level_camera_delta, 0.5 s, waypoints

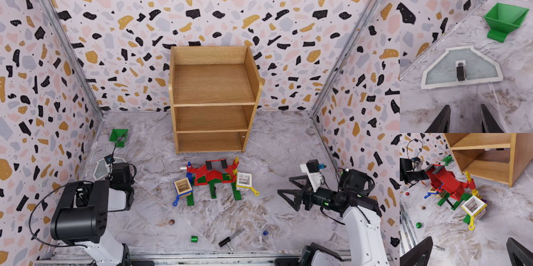R 308 696 353, -73 41 54, 68 33 66, 89. L -337 843 472, -50 54 68, 82 4 57, 34. Camera 883, 1 77 64, 100 -2 0

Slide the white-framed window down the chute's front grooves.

R499498499500499501501 L483501513507491500499
